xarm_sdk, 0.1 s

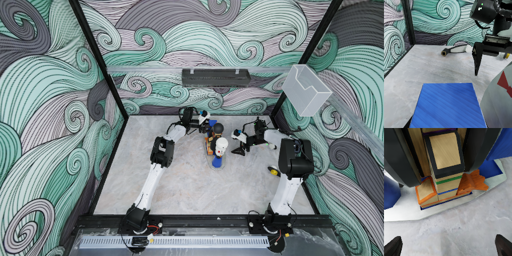R 418 -199 70, 22 72 -66, 96 -27 2, 98. L 540 -73 111, 2 -99 -15, -100 -2 5, 52. Camera -138 68 869, 66 -1 -75, 0 -100 0
right.set_servo_cartesian([418.1, -198.6, 69.7, 177.9, -48.6, 76.2])
right.set_gripper_position(847)
left.set_servo_cartesian([539.8, -72.5, 110.6, 163.5, -80.9, -72.3])
left.set_gripper_position(452)

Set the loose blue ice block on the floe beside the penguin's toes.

right.set_servo_cartesian([415.3, -197.6, 69.5, 179.8, -49.4, 74.7])
right.set_gripper_position(848)
left.set_servo_cartesian([545.7, -74.2, 108.3, 177.3, -81.3, -84.4])
left.set_gripper_position(94)
